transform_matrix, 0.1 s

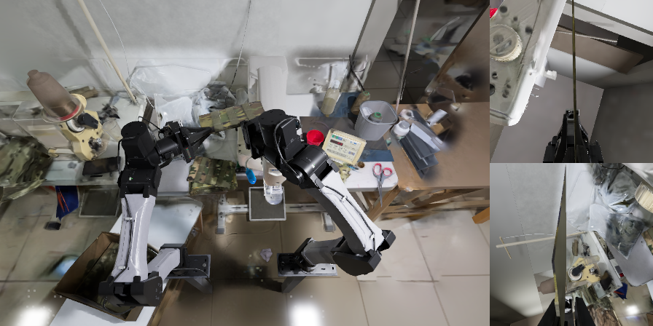R 272 -21 456, 81 46 -36, -33 -15 -93, 14. L 263 85 450, 52 -86 -5, 31 13 94, 3. Camera -192 -28 985, 54 1 -84, -1 -100 -3
right matrix: 0.483 -0.325 0.813 0.272 -0.875 -0.148 0.460 -0.021 -0.029 -0.934 -0.356 0.456; gripper: 0.014
left matrix: 0.798 0.312 0.516 0.263 0.502 0.131 -0.855 0.085 -0.334 0.941 -0.052 0.450; gripper: 0.003

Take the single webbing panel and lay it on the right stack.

right matrix: 0.484 -0.308 0.819 0.274 -0.875 -0.133 0.466 -0.020 -0.035 -0.942 -0.334 0.460; gripper: 0.000
left matrix: 0.802 0.311 0.510 0.263 0.496 0.129 -0.859 0.084 -0.333 0.941 -0.051 0.450; gripper: 0.000
